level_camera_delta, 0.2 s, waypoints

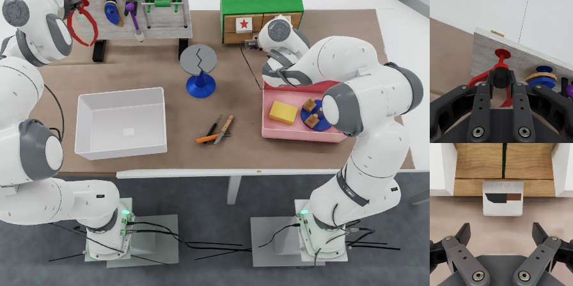R 185 1038 859, -2 85 53, 100 -1 5, 88. L -492 799 836, 0 67 74, 93 -27 25, 24. Camera 1110, -1 92 38, 100 1 0

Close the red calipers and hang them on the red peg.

R504498503501501501499 L500500500500500500476
